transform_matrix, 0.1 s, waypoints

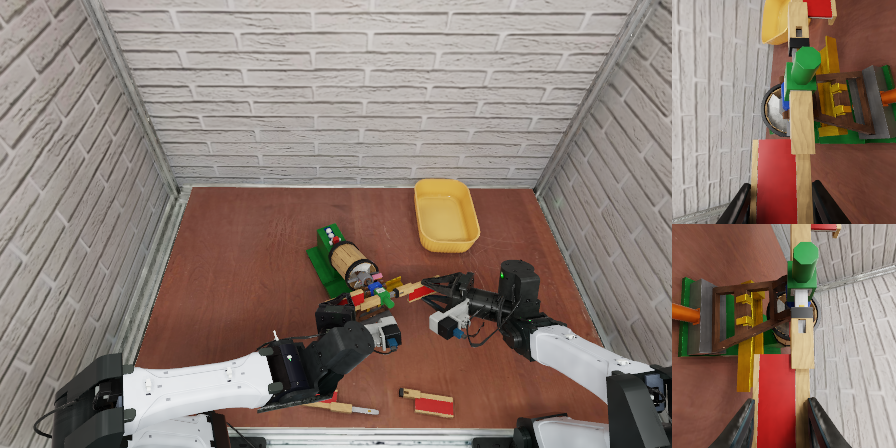R 292 -131 160, 44 84 -30, 42 10 90, 39. L 231 47 202, 88 -24 -41, -44 -11 -89, 40. Camera -131 70 901, 63 0 -77, 0 -100 0
right matrix: -0.794 0.418 0.441 0.292 0.525 0.104 0.845 -0.131 0.308 0.902 -0.302 0.160; gripper: 0.039
left matrix: -0.170 -0.443 0.880 0.231 -0.964 -0.112 -0.243 0.047 0.206 -0.890 -0.408 0.202; gripper: 0.040

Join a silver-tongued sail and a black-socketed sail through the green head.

right matrix: -0.812 0.409 0.416 0.282 0.495 0.105 0.862 -0.119 0.309 0.906 -0.288 0.163; gripper: 0.034
left matrix: -0.201 -0.461 0.864 0.229 -0.949 -0.127 -0.288 0.038 0.242 -0.878 -0.412 0.202; gripper: 0.034
